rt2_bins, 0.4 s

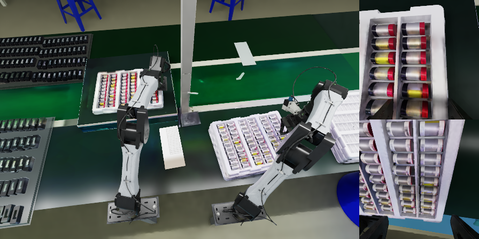R 302 -443 148, -9 10 -99, 20 -97 -11, 80. L 586 162 102, 53 15 -83, 12 -99 -10, 67. Camera -85 22 897, 51 1 -86, 1 -100 0

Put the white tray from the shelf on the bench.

0 128 128 128 127 128 128 31 126 125 124 124 132 127 185
